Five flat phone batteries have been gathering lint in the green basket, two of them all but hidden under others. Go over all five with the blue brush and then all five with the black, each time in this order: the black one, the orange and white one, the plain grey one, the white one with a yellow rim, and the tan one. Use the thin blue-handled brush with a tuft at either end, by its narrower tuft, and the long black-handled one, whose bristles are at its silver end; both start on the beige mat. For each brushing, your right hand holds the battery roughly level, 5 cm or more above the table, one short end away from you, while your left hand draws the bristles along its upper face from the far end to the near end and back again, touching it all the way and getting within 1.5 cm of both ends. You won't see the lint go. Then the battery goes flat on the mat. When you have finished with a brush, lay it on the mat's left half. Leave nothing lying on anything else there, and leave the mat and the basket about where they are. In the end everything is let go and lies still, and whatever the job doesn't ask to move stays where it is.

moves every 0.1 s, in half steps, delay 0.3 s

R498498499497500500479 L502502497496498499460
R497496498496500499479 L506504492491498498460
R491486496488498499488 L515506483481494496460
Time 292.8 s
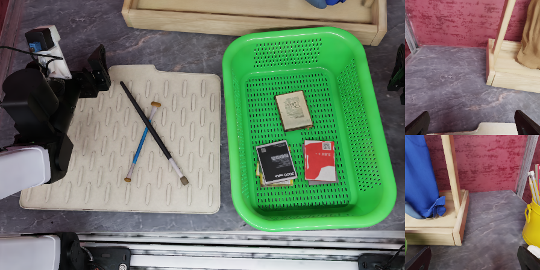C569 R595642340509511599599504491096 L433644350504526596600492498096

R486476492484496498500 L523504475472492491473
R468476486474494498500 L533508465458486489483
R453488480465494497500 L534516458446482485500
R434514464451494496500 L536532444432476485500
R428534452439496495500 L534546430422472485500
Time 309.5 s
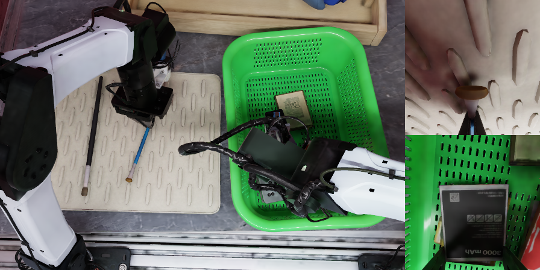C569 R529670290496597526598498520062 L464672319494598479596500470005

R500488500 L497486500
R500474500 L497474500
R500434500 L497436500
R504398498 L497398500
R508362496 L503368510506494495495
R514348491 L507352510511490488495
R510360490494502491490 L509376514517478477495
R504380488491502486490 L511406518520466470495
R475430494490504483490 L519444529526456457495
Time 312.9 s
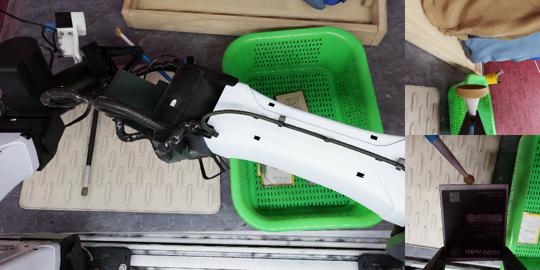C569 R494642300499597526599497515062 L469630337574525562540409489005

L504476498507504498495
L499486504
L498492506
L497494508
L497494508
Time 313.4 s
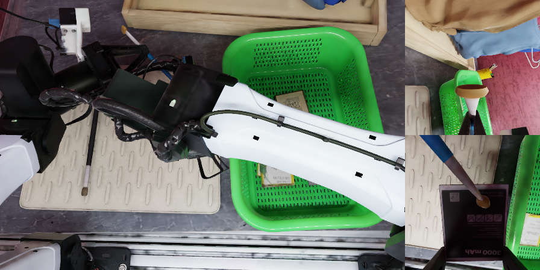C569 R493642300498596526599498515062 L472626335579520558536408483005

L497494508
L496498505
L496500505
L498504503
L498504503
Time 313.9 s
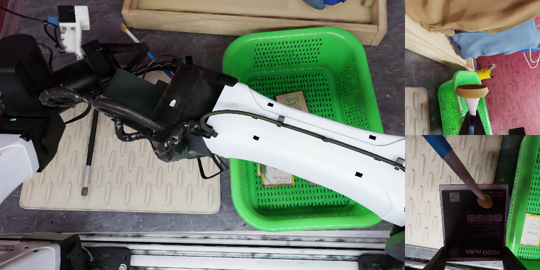C569 R493642300498596526599498515062 L472625335579520558536409482005

L498504503
hold
hold
hold
L499510502
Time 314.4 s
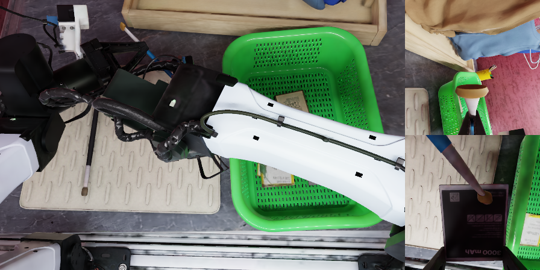C569 R493642300498596526599498515062 L472624336578520559537409482005

L500518503
L500524503
L500530500
L500530497
L499530494
L499528494
L499524492
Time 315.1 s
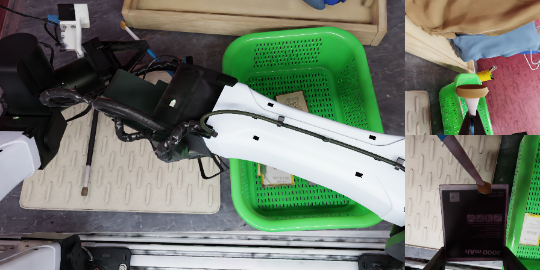C569 R493642300498596526599498515062 L472625337578519559537409481005

L499524492
L499524492
L499524492
L500520493
L501512496
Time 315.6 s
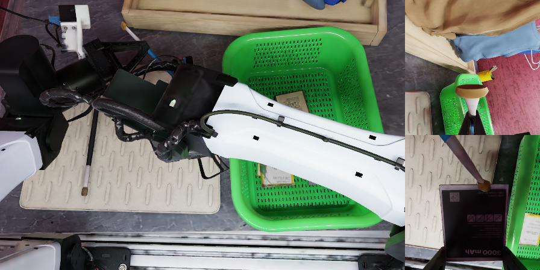C569 R493642300498596526599498515062 L472626337578518560537409480005

L501508498
L500508497
L500508497
L500506497
L501506498
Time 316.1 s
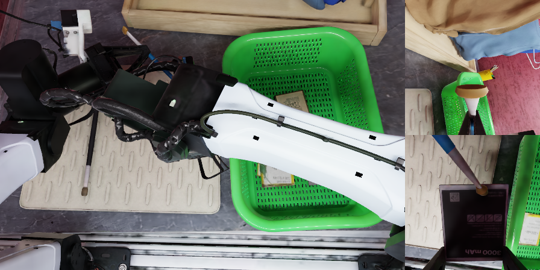C569 R493642300498597526599498515062 L472628336578519559536409481005

L501506498
L501506498
L500504497
L501504498
L501504498
L501504498
L498504499
L498504499
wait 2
L503504490
L504506481
L504504464
R499496504 L510500450
R500496507 L513498442
R500496507 L514498441
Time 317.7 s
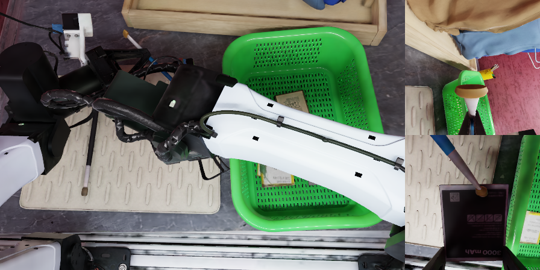C569 R493642299498597524599498515062 L472629335578520559536409482005

R498496506 L511500448
R498496503 L508500456
L505502466
L505502474
L503502482
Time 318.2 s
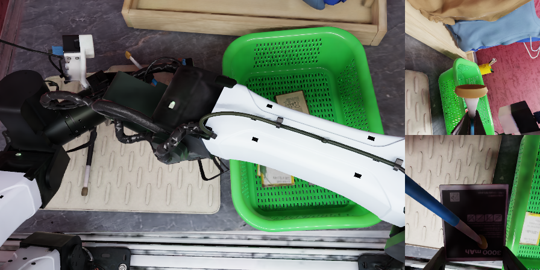C569 R493642299499597526599497515062 L474628323579519559536409480005

L502502487
L500502493
R501498496 L501502496
R501498496 L502502497
L502502497
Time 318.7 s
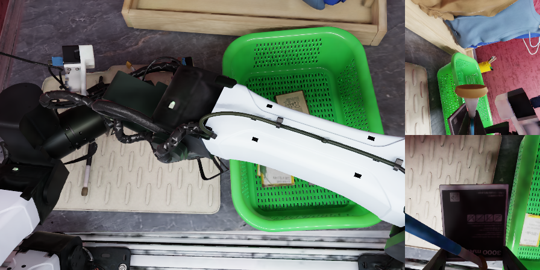C569 R493642300498596527599497515062 L475628319578519559537409481005

L501502498
hold
hold
hold
hold
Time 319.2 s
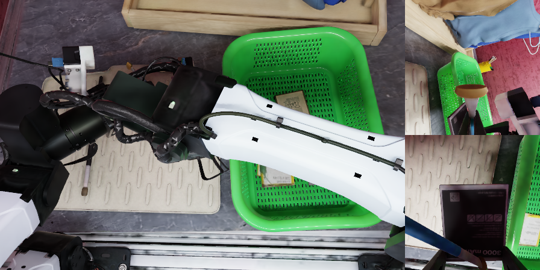C569 R493642300499596527599497515062 L475628319578520559537409481005

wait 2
L498498509
L499498519
L494498538
L491492556
R497498500 L488490571509498502495
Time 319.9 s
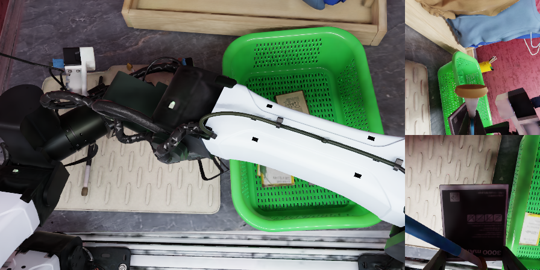C569 R493642299499597526599497515062 L475629319578520559537409483005

L481486580512496504495
L476484587516492505495
L472484591517490507495
R504498498 L471482593518490506495
R504498498 L472480596518490506495
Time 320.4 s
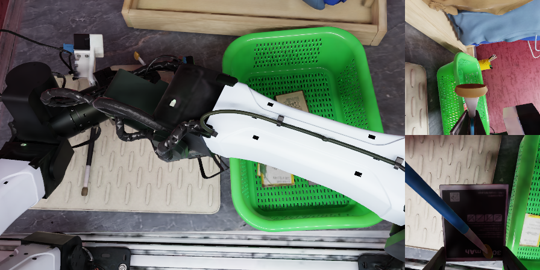C569 R493642300498596526599498514062 L476631326582522553533407487005

R504498498 L440468588520480507495
R506498499 L412454579520472507495
R500496503501506498490 L385450565517464507495
R494494505501512498490 L381446554514464505495
R479502515500520497490 L410446538515474503495
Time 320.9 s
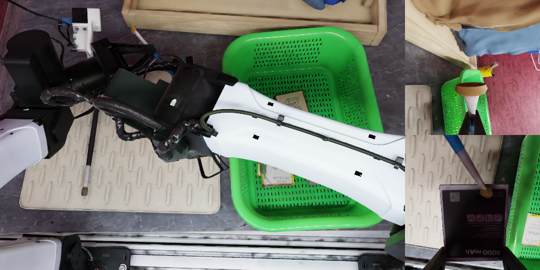C569 R493642300497597526599499515062 L472631340579522557535407488005

R467514521499524494490 L434444529516480502495
R467564521495526489490 L465446521519490501495
R479610515495524484490 L479446519519494501495
R497648508493520482490 L484446518519496501495
R498664506495516486490 L485446517519496501495
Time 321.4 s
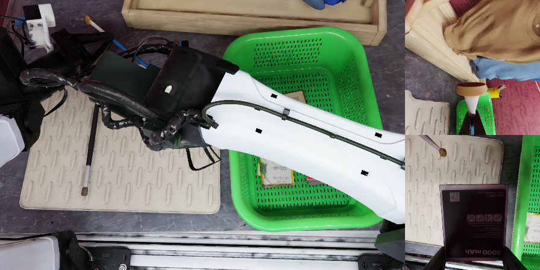C569 R488635303493595529600506507062 L454631346566525571539408496005

R498658506497510490490 L485446517519498501495
R491642508499508494490 L485446517519498501495
R488614509 L489452515517498500495
R488596509 L496464509514500501495
R495580506 L500480503507502500495
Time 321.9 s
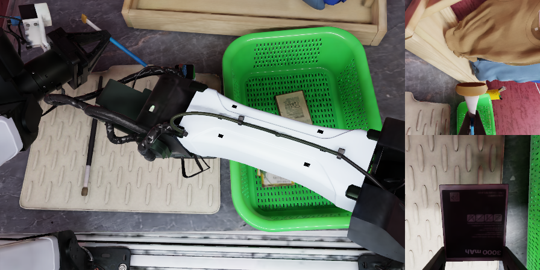C569 R488654303502597526600499497062 L452629347565524572539408496005

R500576503499502494490 L500490503
R506570502499502492490 L500496500
R508566499498502489490
R508560499498502489490
R511558498497502488490
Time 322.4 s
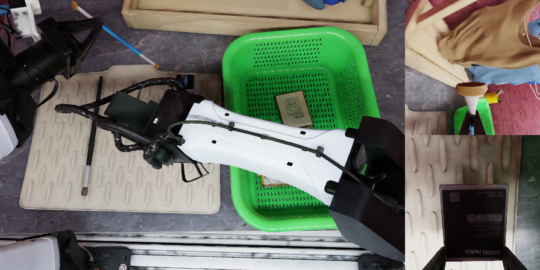C569 R486663304498596527600503496062 L451624349564520574540409490005

R512560497497502488490
R514560495495502486490
R514560495495502486490
R514552495497500488490
R511532495499500492490
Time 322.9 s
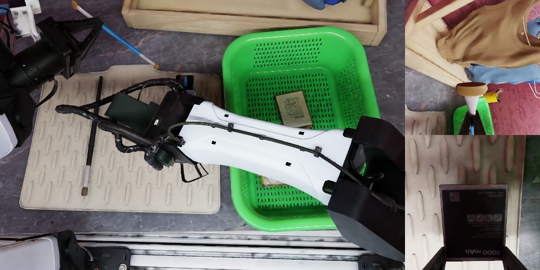C569 R485664305498596528600504496062 L451624349565520574540409489005

R503508500
R499496502
R500496503
hold
hold
